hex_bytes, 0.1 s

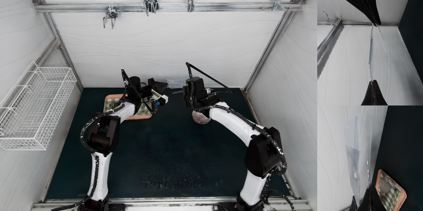R 146 641 628, -10 53 84, 11 85 -52, 2. L 39 638 677, 90 0 44, 1 100 0, 1. Camera 886, 0 77 64, 100 0 0

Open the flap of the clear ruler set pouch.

7FA7E97FF7B780A800FFF7FC7D97FE8478008E6FFF
